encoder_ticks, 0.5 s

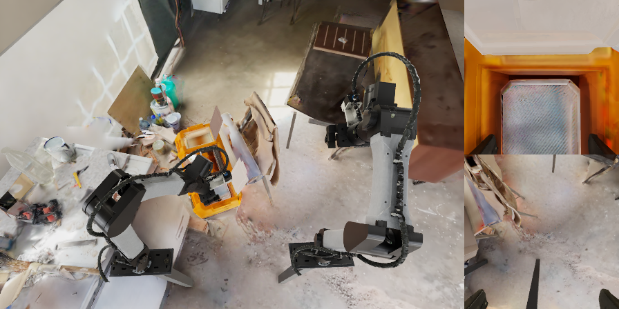R joints -13 78 98 -85 -5 -11, 275 -357 310, 44 -1 -90, -1 -100 1, 93. L joints -39 99 47 -12 12 31, 256 54 13, 19 -43 -89, -95 -30 -5, 76. Camera -141 -21 926, 53 0 -85, -4 -100 -3
1905,2934,3166,1086,1990,1922,93,1603,3180,2580,1908,2188,2397,76

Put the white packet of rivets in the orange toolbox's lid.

1905,2934,3166,1086,1990,1922,93,1604,3141,2622,1774,2177,2409,74
